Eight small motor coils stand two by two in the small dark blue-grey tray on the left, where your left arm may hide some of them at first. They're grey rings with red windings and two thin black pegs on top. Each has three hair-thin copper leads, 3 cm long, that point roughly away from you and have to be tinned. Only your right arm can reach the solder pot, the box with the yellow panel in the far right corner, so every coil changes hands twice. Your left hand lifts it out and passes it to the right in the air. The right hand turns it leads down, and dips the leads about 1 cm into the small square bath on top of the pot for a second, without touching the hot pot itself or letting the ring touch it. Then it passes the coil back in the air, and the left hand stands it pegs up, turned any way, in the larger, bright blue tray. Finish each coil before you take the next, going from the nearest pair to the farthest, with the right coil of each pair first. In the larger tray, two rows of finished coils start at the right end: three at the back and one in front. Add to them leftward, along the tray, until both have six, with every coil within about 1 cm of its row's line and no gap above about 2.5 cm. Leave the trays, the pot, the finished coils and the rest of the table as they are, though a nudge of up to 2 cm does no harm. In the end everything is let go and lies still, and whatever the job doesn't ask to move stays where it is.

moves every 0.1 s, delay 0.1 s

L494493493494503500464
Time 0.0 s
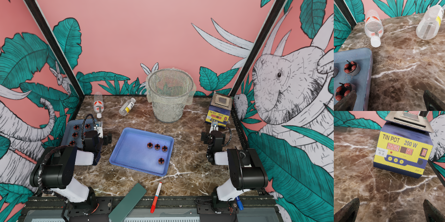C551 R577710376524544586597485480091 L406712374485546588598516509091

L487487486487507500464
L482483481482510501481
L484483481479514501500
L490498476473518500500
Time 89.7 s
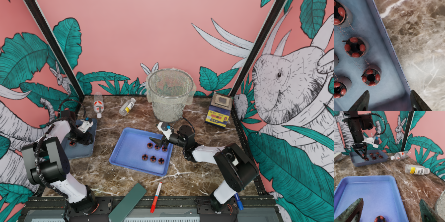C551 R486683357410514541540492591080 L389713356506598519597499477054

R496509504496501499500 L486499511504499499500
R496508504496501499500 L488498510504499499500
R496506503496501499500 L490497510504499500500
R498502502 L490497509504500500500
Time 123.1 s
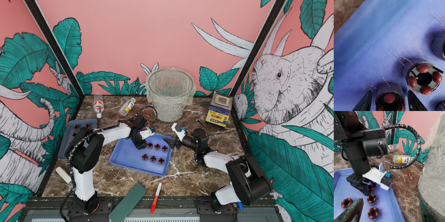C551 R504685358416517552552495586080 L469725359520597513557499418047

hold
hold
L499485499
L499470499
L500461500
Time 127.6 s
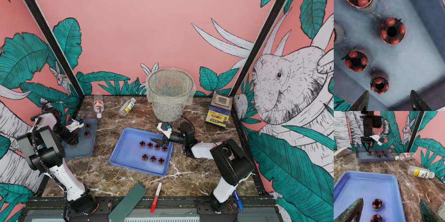C551 R485685359406515531529486595080 L368714358506600507587498452054

L486499501
L486499500500498500500
L489499500
L492497500
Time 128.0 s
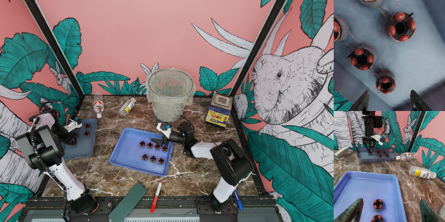C551 R485685358406516530529486595080 L366715358506600507588498452054

L494496500
L494496500
L494496500
L494496500
L495497500
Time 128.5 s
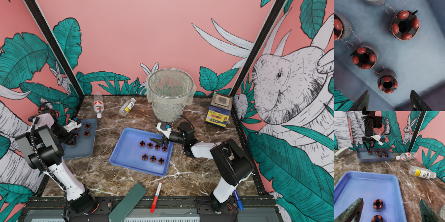C551 R485685358406515530529486595080 L365715358506600507588498452054

L498499499
hold
L502501498
hold
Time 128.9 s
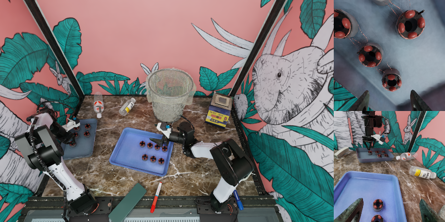C551 R485685358406515530529486595080 L363715358505600507588499453054

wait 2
L501508499
L501514498
L502519496
L502522496
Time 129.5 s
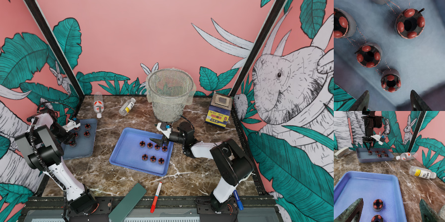C551 R485685358406515530529486595080 L363715358506600507588498453054

L501519497
L500515499
L500513500
L500513500
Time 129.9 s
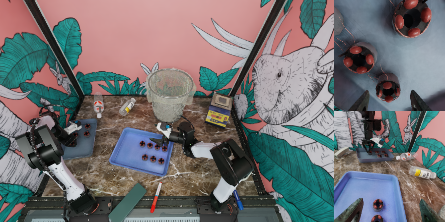C551 R485685358406515530529486595080 L364720357506600506588498453054

L500515499
L501516498
L501513498
L501509498
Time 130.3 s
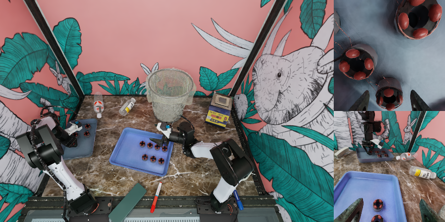C551 R485685358406515530529486595080 L364723357506600507588498453054

L501506499
L501506498
L502506498
L502506497
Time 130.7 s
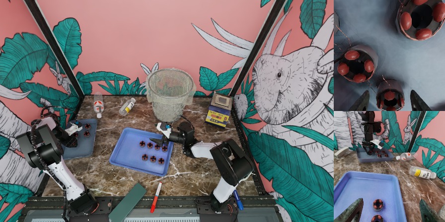C551 R485685358406515530529486595080 L364724357506600507588498453054

L502505498
L501503499
hold
hold
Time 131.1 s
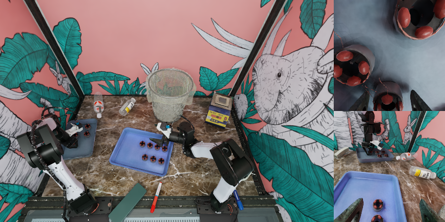C551 R485685358406515530529486595080 L364725357506600507588498453054

hold
L500500499499500499468
L500500499499500500468
L500500500499500500483
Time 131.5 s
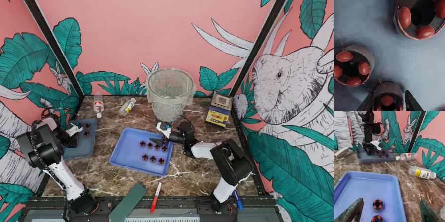C551 R485685358406515530529486595080 L364725357506600507588498453040

L501499500500500500488
L500499500500500500488
L501499500500500500488
L501480500
L500461500
L516446500498498495490
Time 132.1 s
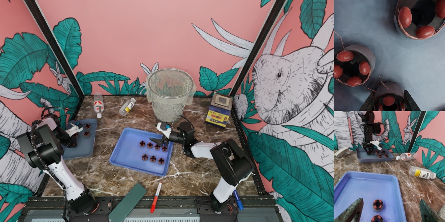C551 R485685358406515530529486595080 L364724356506600506588497453035

L530437503498496491490
L543443500498495489490
L553450498497495487490
L555457497497494487490
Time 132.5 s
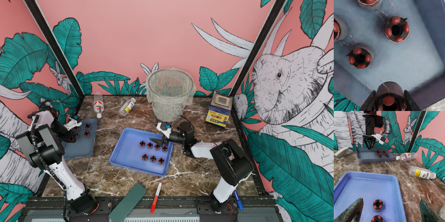C551 R485685358406515530529486595080 L369712358513599502589490455035

L540467498499494490490
L538468499501494491490
L540467500503494492490
L547463502504494491490
